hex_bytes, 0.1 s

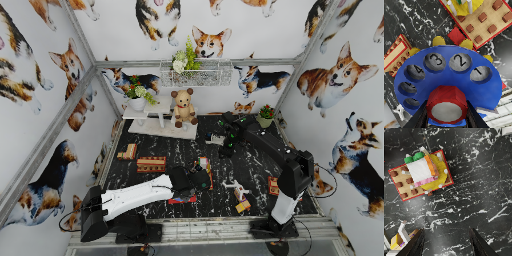R 147 711 452, -25 97 7, 29 1 96, 57. L -50 724 282, -10 90 42, 75 34 -56, 42. Camera 884, 0 76 65, 100 0 0

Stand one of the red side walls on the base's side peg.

8008008007F38047FB61E8BF8BD8277EA817844FEB
